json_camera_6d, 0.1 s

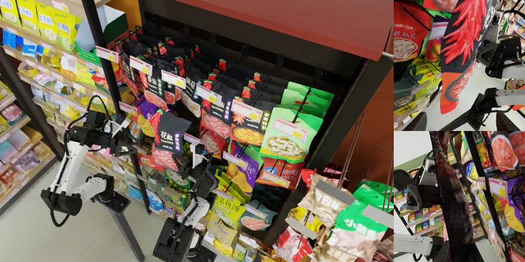R -81 95 1106, -78 -57 26, 52 -36 77, 18. L -239 60 1120, 97 22 13, 4 38 -92, 70. Camera 2273, 0 -63 -77
{"right": {"position": [-0.081, 0.095, 1.106], "rotation": [0.348, -0.735, -0.582, 0.521, -0.364, 0.772], "gripper": 0.018}, "left": {"position": [-0.239, 0.060, 1.120], "rotation": [0.256, -0.897, -0.360, 0.036, 0.381, -0.924], "gripper": 0.070}}

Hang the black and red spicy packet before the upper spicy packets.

{"right": {"position": [-0.081, 0.095, 1.107], "rotation": [0.346, -0.740, -0.576, 0.517, -0.363, 0.776], "gripper": 0.003}, "left": {"position": [-0.226, 0.053, 1.125], "rotation": [0.232, -0.898, -0.373, -0.007, 0.382, -0.924], "gripper": 0.070}}
